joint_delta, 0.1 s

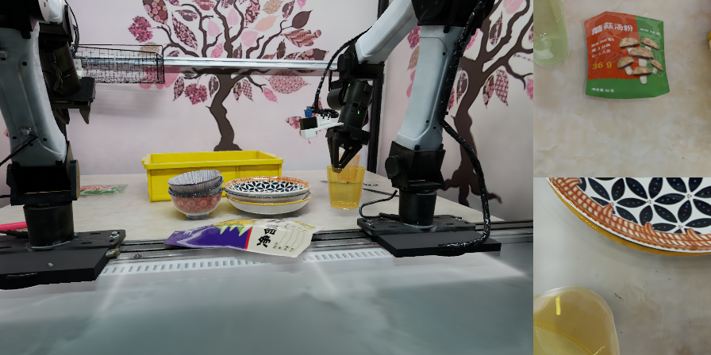R joints 9 77 51 -66 -17 -83, 190 -226 101, -8 28 -96, 100 3 -8, 5. L joints 13 56 50 -39 5 5, 286 360 210, 70 9 -71, 12 -99 0, 34. Camera -530 57 216, 97 -16 -18, -16 -99 0

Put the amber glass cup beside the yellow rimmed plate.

R512485473508496486495
